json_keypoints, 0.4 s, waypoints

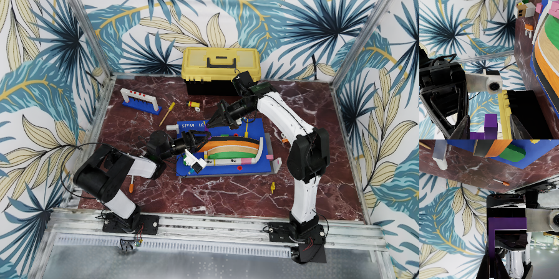R 312 32 223, -27 83 -49, -91 -39 -15, 5. L 288 39 178, 41 -91 0, 15 7 -99, 40. Camera -179 10 979, 50 2 -87, 5 -100 1
{"right": {"points": [344.8, -67.4, 281.8, 323.9, 36.9, 224.9, 301.0, 27.2, 221.1]}, "left": {"points": [239.0, 148.6, 178.6, 292.9, 41.3, 148.4, 284.1, 37.2, 208.1]}}

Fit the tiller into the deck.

{"right": {"points": [344.7, -67.5, 281.8, 321.4, 35.9, 224.5, 303.2, 28.1, 221.5]}, "left": {"points": [239.2, 148.4, 178.5, 290.4, 39.9, 168.3, 287.4, 38.5, 188.0]}}
